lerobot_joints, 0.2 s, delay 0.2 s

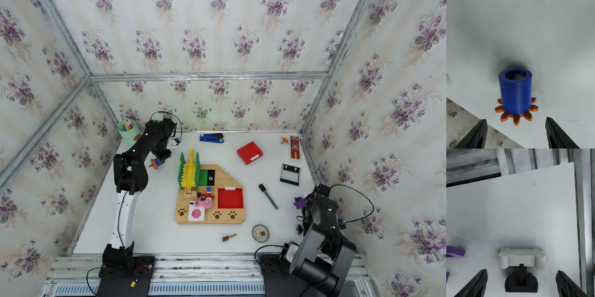R joints -32 69 32 -48 12 69, 132 -428 47, -4 -23 -97, -98 19 0, 72. L joints -11 144 135 -81 -21 34, 489 275 80, 7 36 -93, -69 -66 -30, 61. Camera -127 -60 887, 64 -1 -77, -1 -100 0
{"right_j1.pos": -31.7, "right_j2.pos": 69.2, "right_j3.pos": 32.2, "right_j4.pos": -48.5, "right_j5.pos": 12.2, "right_j6.pos": 68.8, "right_grip.pos": 81, "left_j1.pos": -10.5, "left_j2.pos": 144.3, "left_j3.pos": 135.0, "left_j4.pos": -80.9, "left_j5.pos": -21.1, "left_j6.pos": 33.7, "left_grip.pos": 69}

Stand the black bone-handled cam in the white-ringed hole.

{"right_j1.pos": -32.8, "right_j2.pos": 71.4, "right_j3.pos": 29.7, "right_j4.pos": -43.7, "right_j5.pos": 12.1, "right_j6.pos": 67.7, "right_grip.pos": 81, "left_j1.pos": -10.5, "left_j2.pos": 144.3, "left_j3.pos": 135.0, "left_j4.pos": -80.9, "left_j5.pos": -21.1, "left_j6.pos": 33.7, "left_grip.pos": 70}
